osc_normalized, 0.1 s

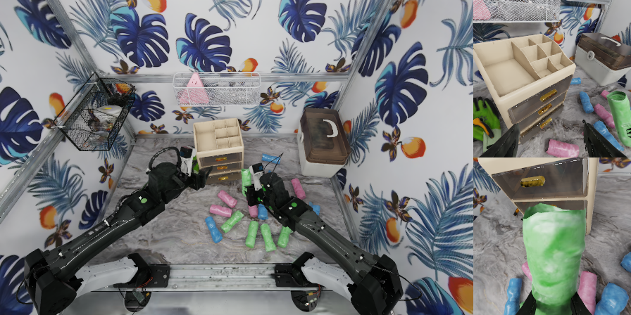R 278 -100 198, 64 51 -57, 42 -86 -29, 26. L 317 69 294, 81 -51 -30, -50 -86 12, 68. Camera -116 -58 886, 62 0 -78, 0 -100 0

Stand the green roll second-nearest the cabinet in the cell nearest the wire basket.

[0.043, -0.013, 0.041, 0.017, -0.062, 0.053, 1.00, -0.017, -0.071, 0.049, -0.013, -0.006, -0.032, -0.44]
